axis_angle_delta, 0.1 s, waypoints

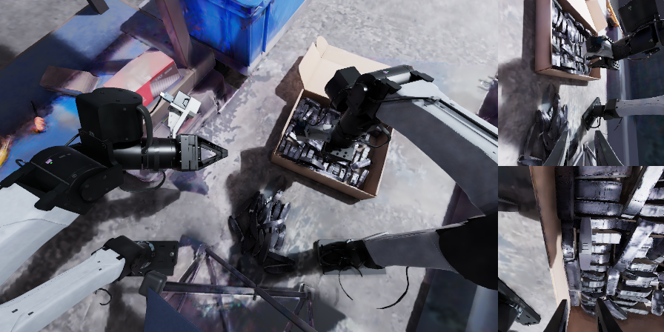R 269 -232 115, -13 -2 -99, 90 -42 -11, 29. L 228 60 242, 18 -86 -48, -28 -51 81, 26. Camera 87 -1 610, 29 -1 -96, -1 -100 0

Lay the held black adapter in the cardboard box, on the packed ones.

right position: 0.7 -0.7 0.9; rotation: -0.43 -0.90 -0.02 3.9; gripper: 2.8
left position: 0.0 0.0 0.0; rotation: -0.77 -0.62 -0.11 0.3
